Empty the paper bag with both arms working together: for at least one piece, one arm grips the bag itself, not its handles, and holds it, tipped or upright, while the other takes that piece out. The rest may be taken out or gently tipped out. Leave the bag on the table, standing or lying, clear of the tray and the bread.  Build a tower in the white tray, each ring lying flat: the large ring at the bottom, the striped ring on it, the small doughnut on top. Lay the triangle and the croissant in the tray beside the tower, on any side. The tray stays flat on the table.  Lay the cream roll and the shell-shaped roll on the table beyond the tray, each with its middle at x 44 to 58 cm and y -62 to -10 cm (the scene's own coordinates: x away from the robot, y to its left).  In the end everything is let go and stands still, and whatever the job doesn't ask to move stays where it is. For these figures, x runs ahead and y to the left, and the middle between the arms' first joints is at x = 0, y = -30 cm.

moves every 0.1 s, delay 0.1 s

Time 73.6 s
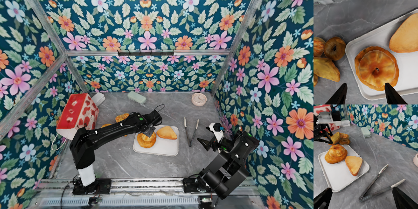C551 R562672337432535564569501572092 L479692356497591542588522458058

L483520523489483494500
L488518519490486495500
L485519522489484494500
L484520523488483494500
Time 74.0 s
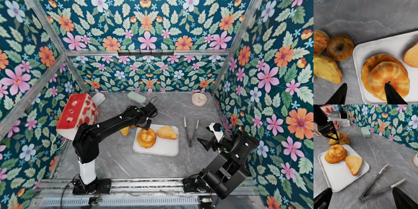C551 R562672337432535564569501572092 L473695365495593536595516473058

L488518518489486494500
L484520521489484494500
L482521521488483494500
L488519517489486494500
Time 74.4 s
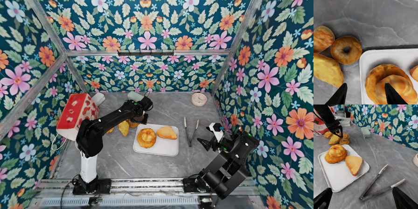C551 R562672337432535564569501572092 L468696373495595530599509489058

L486523517489485494500
L487525513488486494500
L489525513489486494500
L492527510489487495495
